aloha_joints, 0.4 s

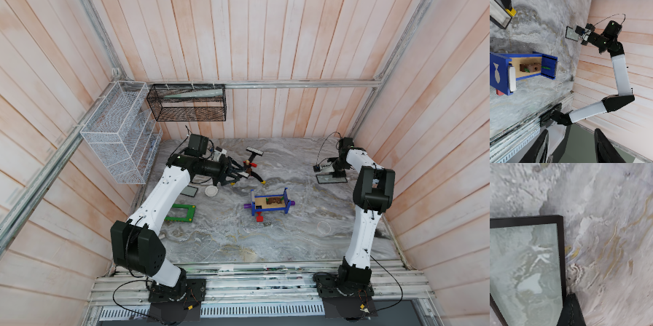R joints -12 133 105 -45 -3 -103, 506 -400 13, 29 -1 -96, 96 3 29, 0. L joints -16 90 85 -48 53 -51, 323 70 274, 12 -87 -48, 20 -45 87, 44. Camera -117 59 880, 63 -1 -78, -2 -100 0
[-0.280, 1.563, 1.476, -0.830, 0.925, -0.890, 0.48, -0.202, 2.319, 1.840, -0.792, -0.050, -1.797, 0.00]

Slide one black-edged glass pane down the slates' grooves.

[-0.280, 1.563, 1.476, -0.830, 0.925, -0.890, 0.48, -0.207, 2.297, 1.808, -0.869, -0.042, -1.794, 0.00]
